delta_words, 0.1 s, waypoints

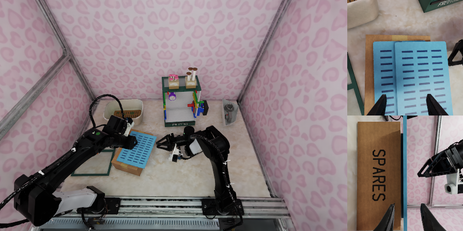R -81 775 434, -98 0 -20, 0 -100 -1, 37. L -224 717 419, 25 87 44, 95 -12 -30, 56. Camera 880, 0 77 64, 100 0 0

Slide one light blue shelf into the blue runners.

R left 15 away 2 tipaway 0 L right 0 tipaway 0 open 1
